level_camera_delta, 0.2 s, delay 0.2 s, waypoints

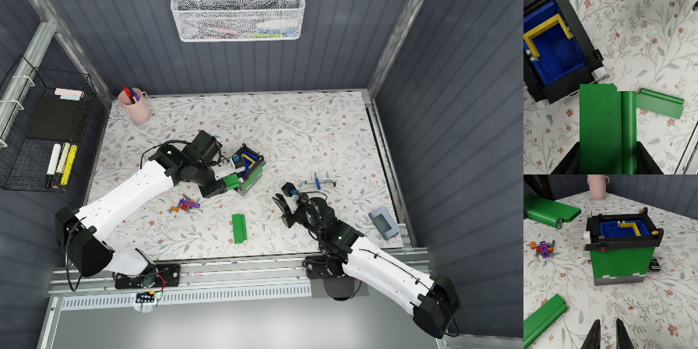R 52 830 345, -68 36 64, 69 0 72, 14. L -121 785 372, 33 92 19, 40 4 -91, 44. Camera 965, 0 89 46, 100 0 0

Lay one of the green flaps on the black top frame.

R500501500500500500499 L530490550505469499490
